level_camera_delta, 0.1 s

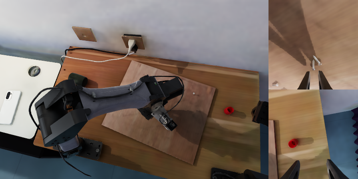R 374 613 114, 12 95 30, 93 0 -37, 51. L 7 706 158, 2 100 1, -75 2 -66, 17. Camera 738, -9 94 33, 100 10 0

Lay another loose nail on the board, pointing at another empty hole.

R500500500500500500501 L500513500499500504501
